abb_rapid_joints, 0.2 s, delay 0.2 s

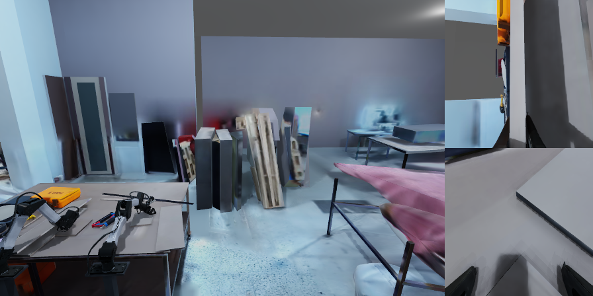R joints 1 159 136 -29 27 29, 657 -377 16, 56 -44 -70, -61 -79 1, 91. L joints -23 126 61 22 -72 43, 454 291 72, 58 79 -20, -4 -22 -97, 13. Camera -1054 -956 1041, 97 -4 -24, -4 -100 0
T_ROB_R: MoveAbsJ [0.5,159.0,136.4,-29.2,26.8,28.6], vmax, fine, tool0;
T_ROB_R: g_MoveTo 90.5;
T_ROB_L: MoveAbsJ [-23.4,126.0,60.9,21.8,-72.2,42.7], vmax, fine, tool0;
T_ROB_L: g_MoveTo 13.0;

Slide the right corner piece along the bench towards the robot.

T_ROB_R: MoveAbsJ [1.5,153.5,125.9,-31.0,24.1,30.9], vmax, fine, tool0;
T_ROB_R: g_MoveTo 91.1;
T_ROB_L: MoveAbsJ [-23.1,127.2,62.3,16.6,-71.5,37.0], vmax, fine, tool0;
T_ROB_L: g_MoveTo 33.1;
